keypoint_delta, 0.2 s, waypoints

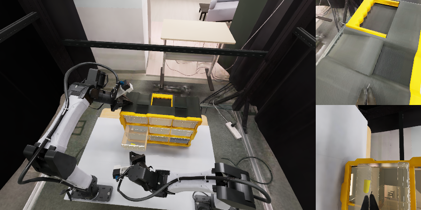R -113 698 255, -52 36 77, 0 -91 42, 0. L -124 532 450, 78 57 25, 28 4 -96, 0. Camera 859, 2 77 63, 100 -2 0

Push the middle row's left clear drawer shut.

R512506536509482515507480510 L500508502497503496497504496
